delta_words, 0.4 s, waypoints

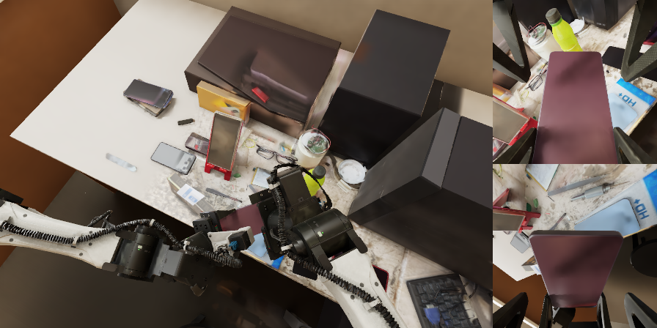R 35 594 116, -36 90 24, 32 36 -88, 93. L -25 618 105, 69 54 49, 32 38 -87, 74. Camera 794, 0 92 40, 100 0 0

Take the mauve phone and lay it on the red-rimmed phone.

R left 10 down 24 away 7 cw 1 tipleft 1 open 1 L right 0 tipaway 0 close 41
